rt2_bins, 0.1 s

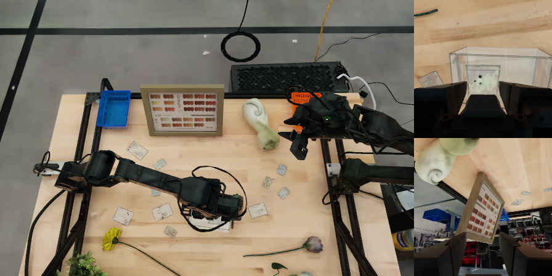R 109 -225 251, 32 67 -67, -90 43 0, 36. L -112 -22 81, -2 -20 -98, 12 97 -20, 43. Camera -275 -10 1047, 40 2 -91, 1 -100 -1

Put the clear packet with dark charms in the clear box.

0 128 128 128 128 128 128 140 128 128 125 128 128 128 255
